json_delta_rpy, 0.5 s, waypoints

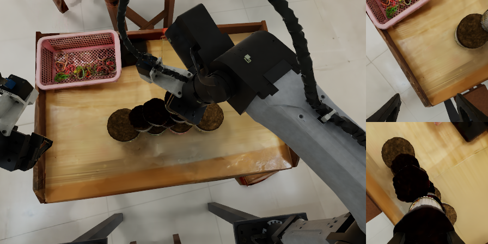R 328 -30 185, 18 26 -95, 86 -52 2, 38. L 276 275 174, 29 -15 -94, -45 -89 0, 75. Camera 159 21 636, 26 -12 -96, -10 -99 10

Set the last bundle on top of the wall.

{"right": {"position": {"x": 0.6, "y": 15.5, "z": -18.3}, "rotation": {"roll": 0.8, "pitch": 1.0, "yaw": 3.1}, "grip": 0.28}, "left": {"position": {"x": -9.3, "y": 12.0, "z": -1.0}, "rotation": {"roll": -0.4, "pitch": 0.2, "yaw": 1.3}, "grip": 0.81}}
